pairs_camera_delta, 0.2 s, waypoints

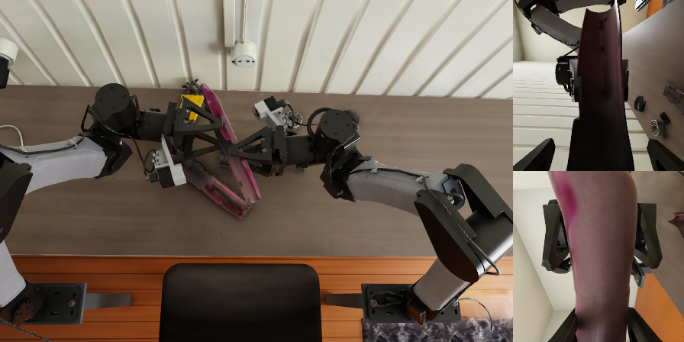R -38 -30 725, -100 7 -6, -4 34 94, 41. L -78 -68 736, 99 13 4, -8 36 93, 87. Camera 865, 6 -30 -95

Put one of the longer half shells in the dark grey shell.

R: position x=+0 y=+0 z=-1 rotation rx=-0.2 ry=-0.4 rz=+0.3 grip=-41 | L: position x=+4 y=-2 z=-3 rotation rx=+0.9 ry=+0.2 rz=-0.2 grip=+1
